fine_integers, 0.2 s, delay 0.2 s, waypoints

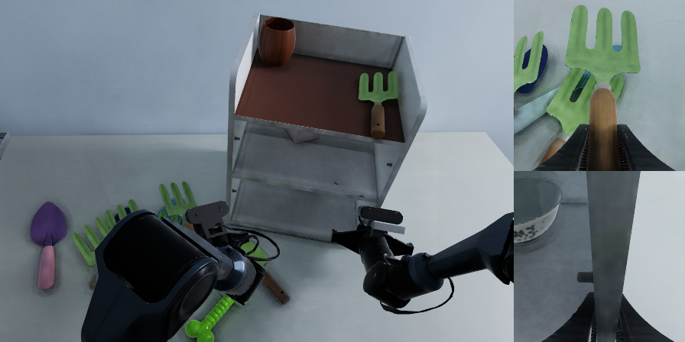R 364 -161 68, 87 -23 -43, -25 -97 1, 11. L 343 212 76, 74 37 -57, 37 -92 -12, 21. Camera -111 182 728, 70 -12 -71, -9 -99 8
36381,-16112,6795,25252,-3194,15849,1089,34273,21210,7611,-25242,-4092,-12843,2055

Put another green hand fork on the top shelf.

36449,-16029,6878,25258,-3123,15861,0,33966,20426,9512,-25450,-4199,-13083,0
